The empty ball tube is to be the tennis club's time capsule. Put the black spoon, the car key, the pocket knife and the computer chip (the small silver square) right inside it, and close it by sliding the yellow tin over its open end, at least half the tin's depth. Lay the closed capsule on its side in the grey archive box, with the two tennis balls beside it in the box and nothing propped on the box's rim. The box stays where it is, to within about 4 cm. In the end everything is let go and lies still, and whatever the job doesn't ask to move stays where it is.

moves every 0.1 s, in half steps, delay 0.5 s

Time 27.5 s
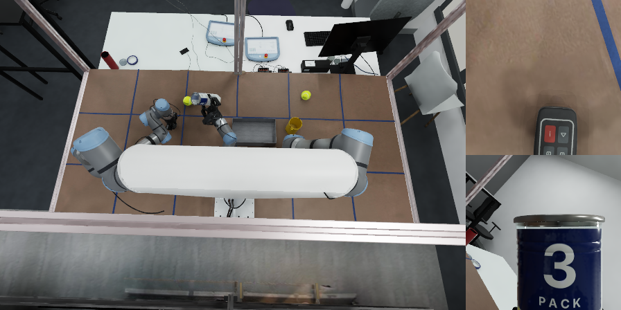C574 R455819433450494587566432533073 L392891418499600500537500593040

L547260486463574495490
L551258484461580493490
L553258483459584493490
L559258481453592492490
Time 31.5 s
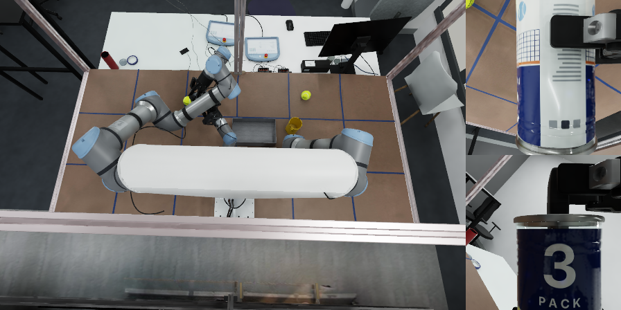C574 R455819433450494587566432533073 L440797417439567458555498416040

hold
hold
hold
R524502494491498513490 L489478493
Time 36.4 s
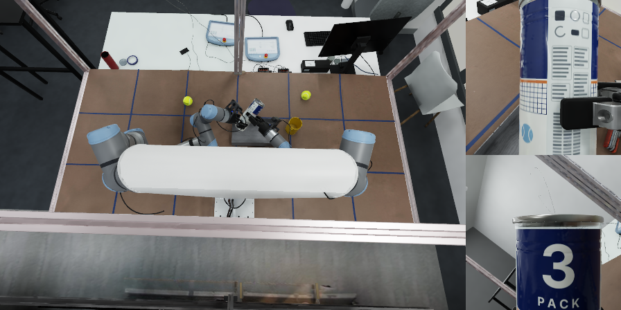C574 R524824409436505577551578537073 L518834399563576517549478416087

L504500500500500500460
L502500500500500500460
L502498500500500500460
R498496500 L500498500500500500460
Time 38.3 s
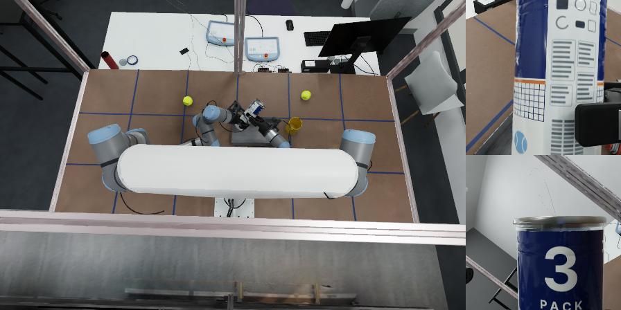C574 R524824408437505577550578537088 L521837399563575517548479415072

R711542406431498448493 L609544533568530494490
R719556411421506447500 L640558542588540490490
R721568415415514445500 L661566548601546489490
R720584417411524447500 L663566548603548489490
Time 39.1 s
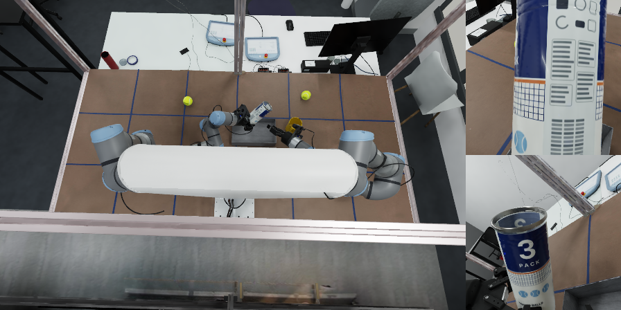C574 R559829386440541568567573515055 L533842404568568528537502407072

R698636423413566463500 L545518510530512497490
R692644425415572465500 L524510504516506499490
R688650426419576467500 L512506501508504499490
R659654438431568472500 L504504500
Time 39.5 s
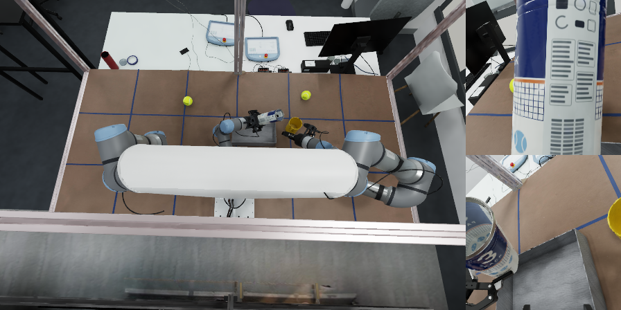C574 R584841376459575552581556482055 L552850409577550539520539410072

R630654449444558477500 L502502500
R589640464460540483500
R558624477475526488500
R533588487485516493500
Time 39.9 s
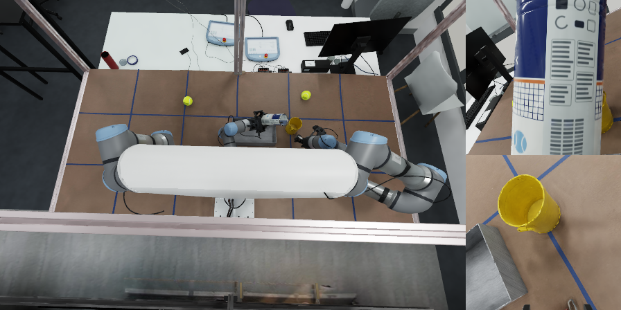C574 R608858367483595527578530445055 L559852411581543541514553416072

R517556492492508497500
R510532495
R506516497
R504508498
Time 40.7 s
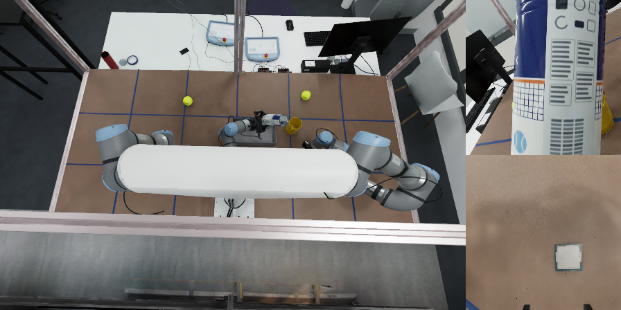C574 R627884360500600501559501419055 L559853411581542541513554417072

hold
hold
R523502506500498500500
R547506510500496500500
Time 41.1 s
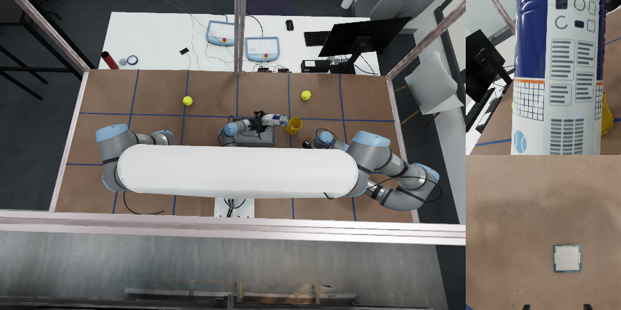C574 R628885360500600500559500419055 L559853411581542541514554417072

R559530511
R561554513500496500500
R547568508
R531574505
R516558505
R508540503
R504522502
R502510502
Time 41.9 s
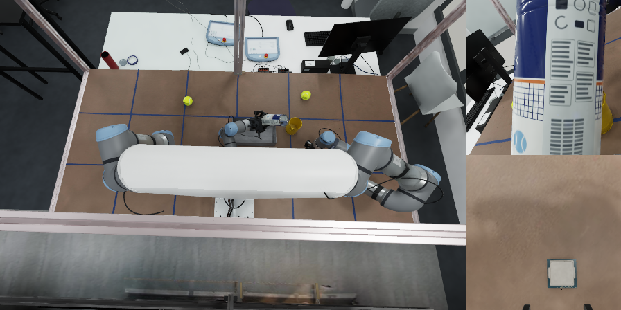C574 R633888361499600500560500420055 L559853411581542541514554417072

R500504500
hold
hold
hold
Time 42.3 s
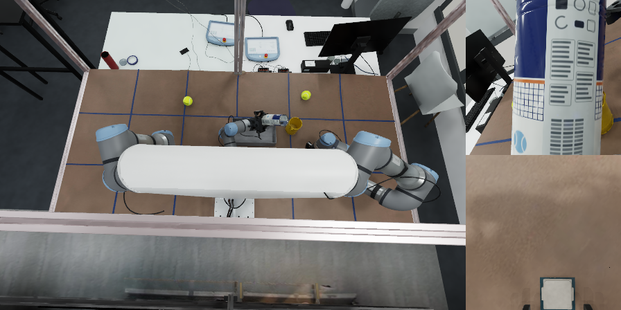C574 R636895361499600500561500421055 L559853411581542541514554417072

hold
R500502500
R500504500
R500506500
R500508500
R500508500
R500508500
R500506500
R500506500
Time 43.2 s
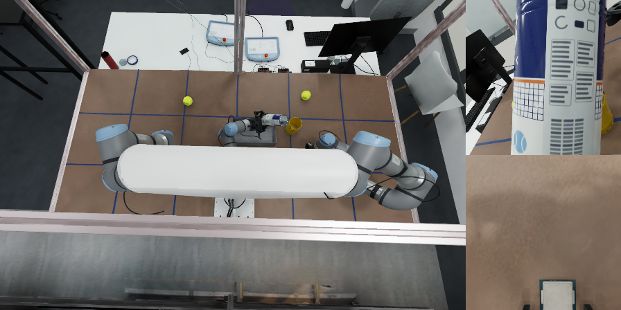C574 R636896361499600500561500421055 L559853411581542541514554417072

R500504500
hold
R500504500
hold
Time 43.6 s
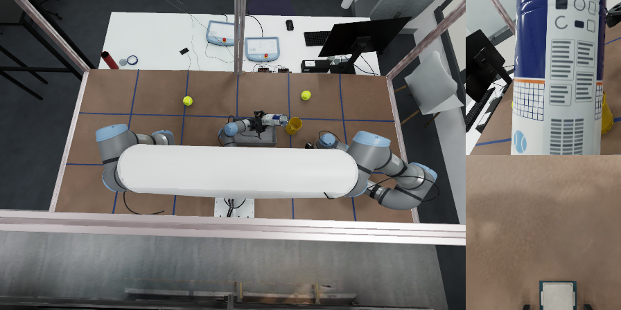C574 R636897361499600500561500421055 L559853411581542541514554417072

hold
R500502500
R500502500
R500502500
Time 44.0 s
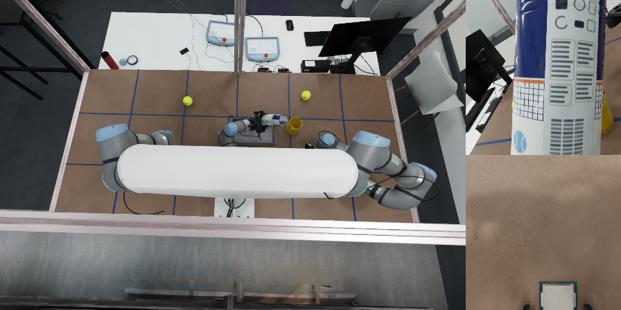C574 R636898361499600500561500421055 L559853411581542541514554417072

R500502500
R500504500
hold
hold
R500500500
hold
R500498500
R500496500
R502494500
R502492498
R502492500
R502494500
R502496500
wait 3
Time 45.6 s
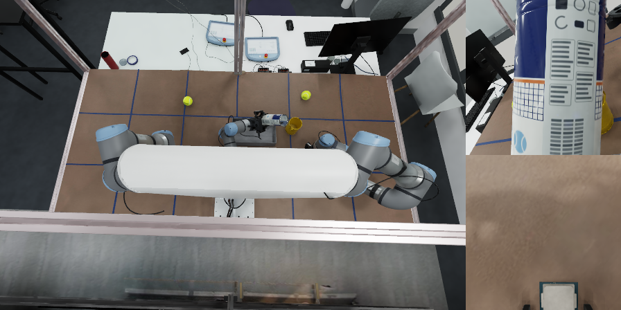C574 R636898361499600500561500421055 L559853411581542541514554417072

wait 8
R500500500500500500460
R500500500500500500460
R500500500500500500460
hold
R500500500500500500460
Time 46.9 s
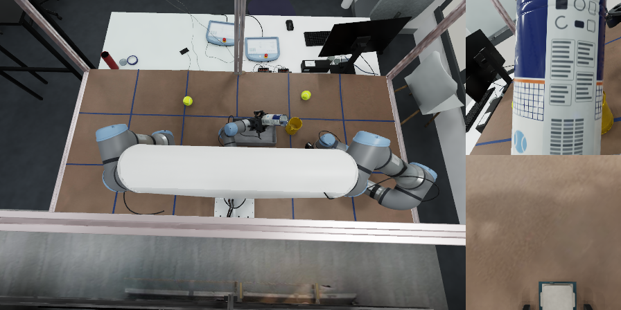C574 R636898361499600500561500421055 L559853411581542541514554417072

R500500500500500500464
R500500500500500500464
R500500500500500500464
R500472500
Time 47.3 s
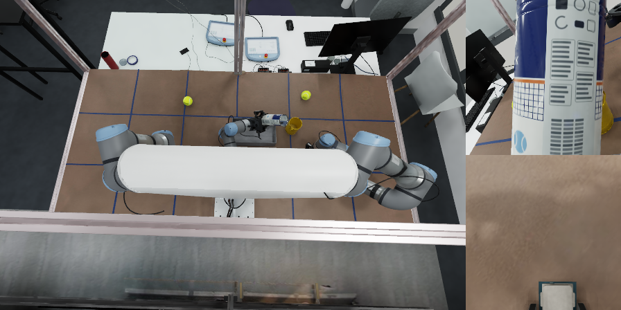C574 R636898361499600500561500421040 L559853411581542541514554417072

R500444500
R492398505496490500490
R485362507490482499490
R462336519478458498490
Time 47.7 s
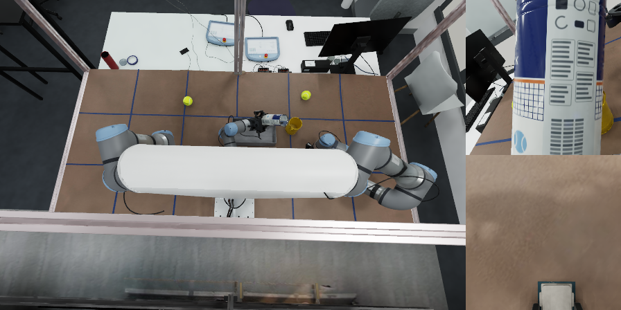C574 R636898361499600500561500421037 L559853411581542541514554417072

R442318527466438499490
R427318536458420498490
R415322539452408500490
R411324542448402500490
R407326544446398501490
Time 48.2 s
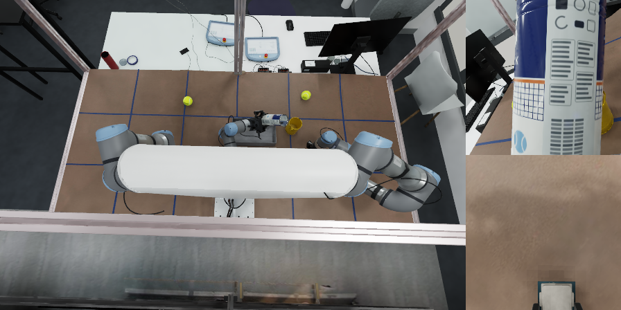C574 R636888362500600498564499423037 L559853411581542541514554417072

R402318547440392499490
R394308551436384500490
R386294554432374498490
R381282558428366498490
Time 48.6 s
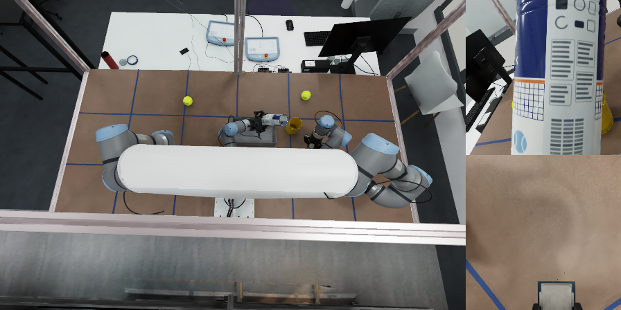C574 R628867366505598483583487447037 L559853411581542541514554417072

R377270561423362497490
R373264561421358497490
R369292565423364497490
R365324566427372496490
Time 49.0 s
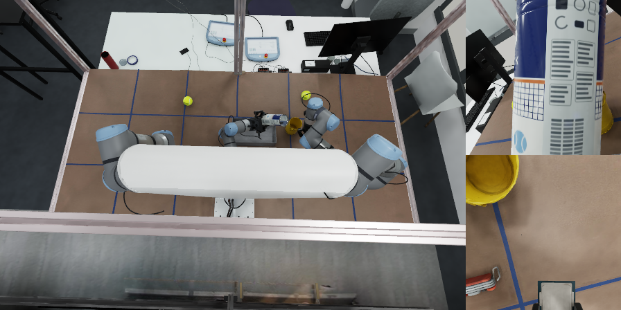C574 R617849372516593466597479488037 L559853411581542541514554417072

R385396558446406497490
R406460548464436497490
R435494534478462498490
R460508520488480499490
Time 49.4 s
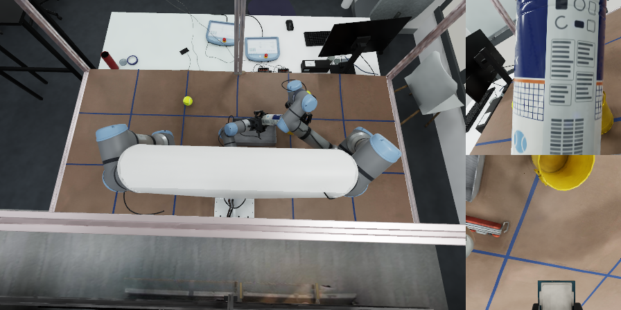C574 R604825380539581457587482545037 L559853411581542541514554417072

R477508512494490501490
R488506505
R494502503
R496502500
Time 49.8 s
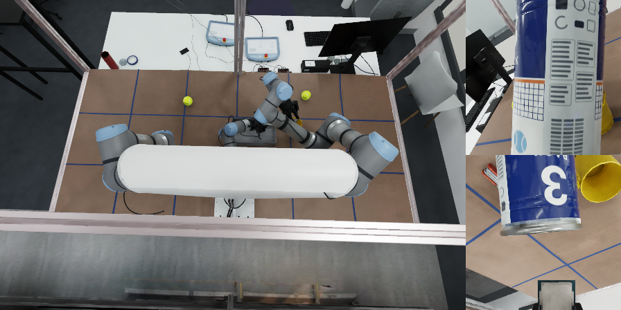C574 R590810387559570459560496580037 L559853411581542541514554417072

hold
hold
hold
hold
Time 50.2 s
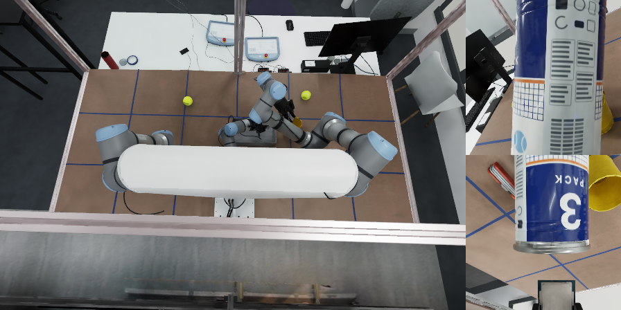C574 R587811389561568460555499584037 L559853411581542541514554417072

hold
R488518505
R477538508502502500490
R465552515
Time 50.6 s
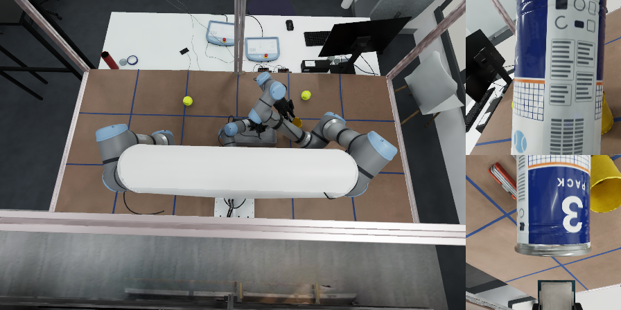C574 R586811389561568461554500584037 L559853411581542541514554417072

R458560522
R467546517
R477532512
R487518507500500500517
R492510505500500500517
R496506502500500500517
R498502502500500500517
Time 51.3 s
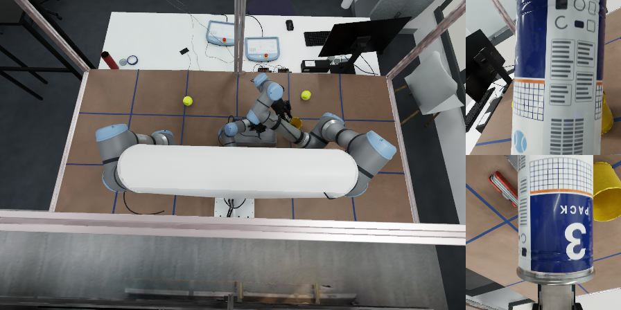C574 R583816390561569461555499584037 L559853411581542541514554417072

R500500500500500500516
hold
hold
hold
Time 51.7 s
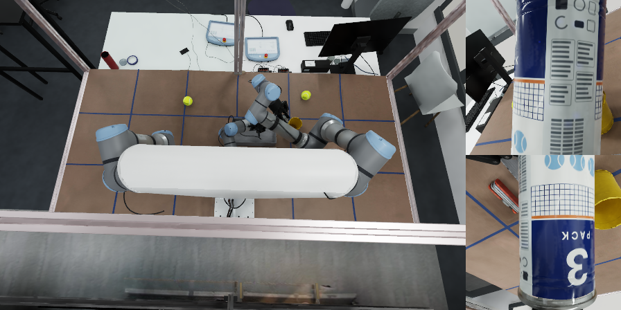C574 R581819392561569461555499584037 L559853411581542541514554417072

hold
hold
hold
hold
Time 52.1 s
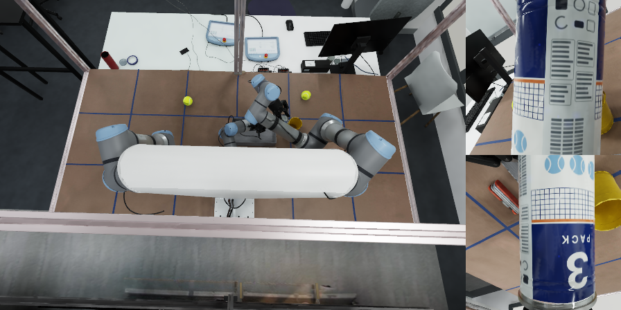C574 R580819392561569461555499584054 L559853411581542541514554417072

hold
hold
R511480493
R523458486
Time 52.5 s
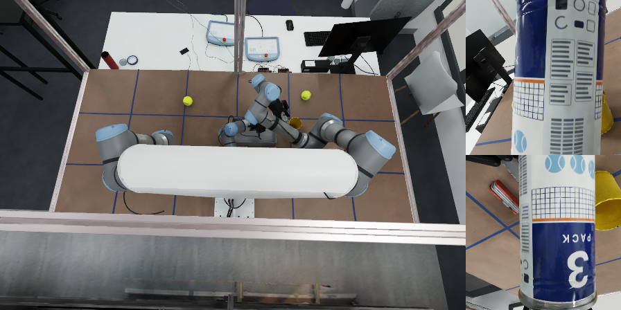C574 R580819392561569461555499584054 L559853411581542541514554417072

R528444453518516496500
R530436425536532493500
R513466400559552489500
R496500386577566487500
R480532381587578484500
R468554380591584486500
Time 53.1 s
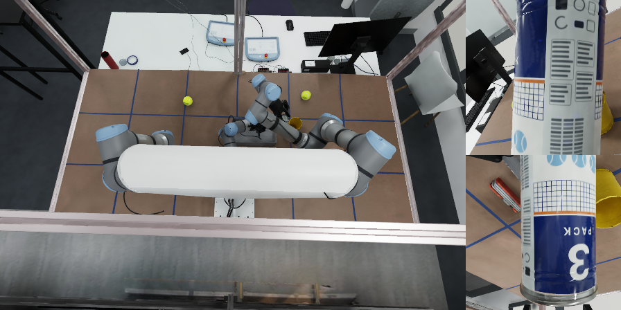C574 R581817391561569461555499584054 L559853411581542541514554417072

R462568387589590488500
R459578393588596492500
R458588405586602499500
R457596415585606503500
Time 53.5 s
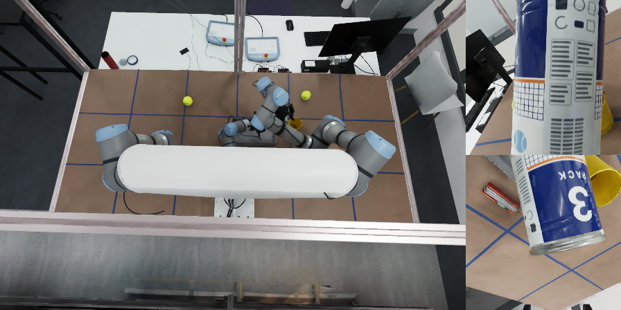C574 R583813380558574466568480570054 L559853411581542541514554417072

R456606428581614509500
R454614438577620513500
R454628450572628518500
R453638462566634524500
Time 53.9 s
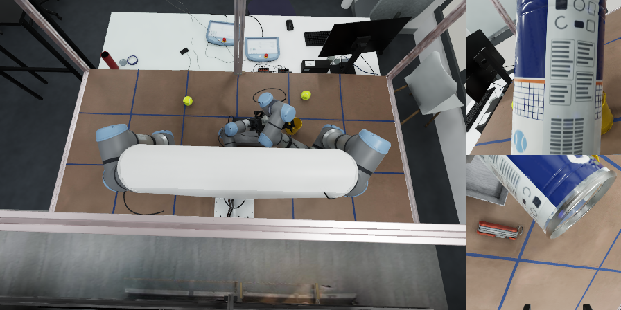C574 R579820367551582476585456530054 L559853411581542541514554417072

R454650476559640529500
R453660490551644534500
R454668502545648538500
R457676512538648541500
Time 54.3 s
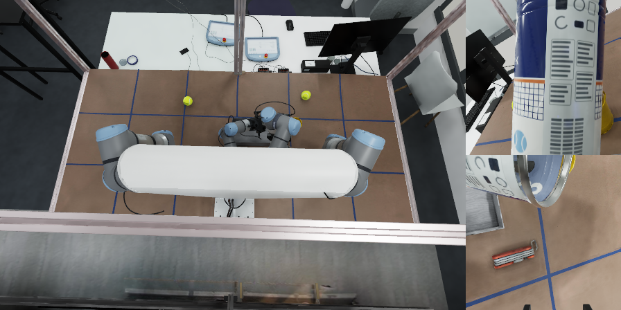C574 R574832359541590485587457476054 L559853411581542541514554417072

R463678515531628537500
R471678515523608534500
R481656510516576525500
R490634505509548515500
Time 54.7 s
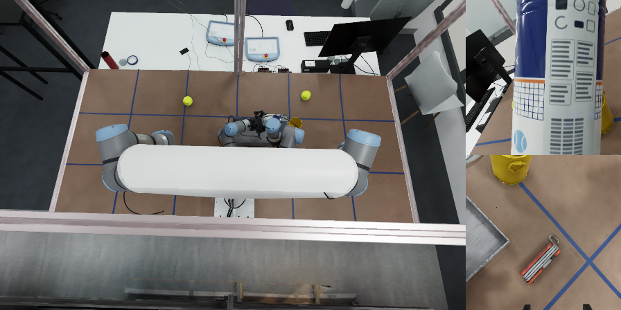C574 R569846356527596491568474431054 L559853411581542541514554417072

R496592500505528508500
R498560500502514504500
R500534498500506502500
R500518498
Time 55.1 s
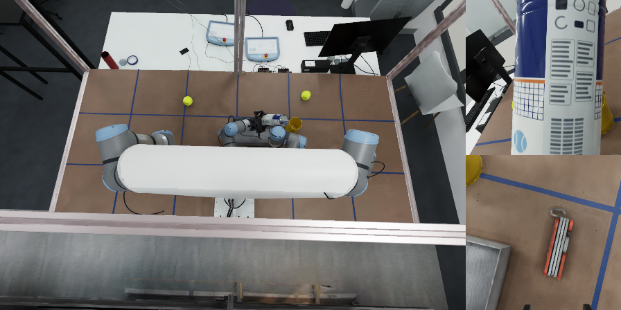C574 R564869358505600498517497402054 L559853411581542541514554417072

R500510498
R500506498
hold
hold
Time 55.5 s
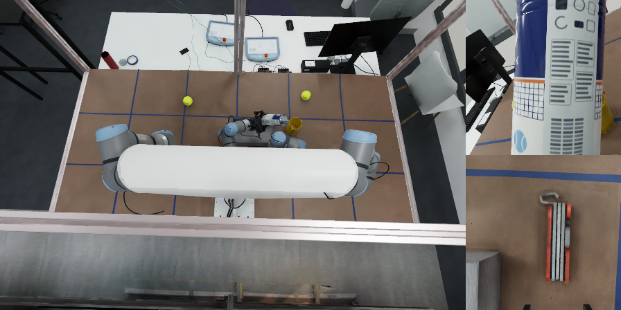C574 R563882358500600500502500400054 L559853411581542541514554417072

hold
hold
hold
hold
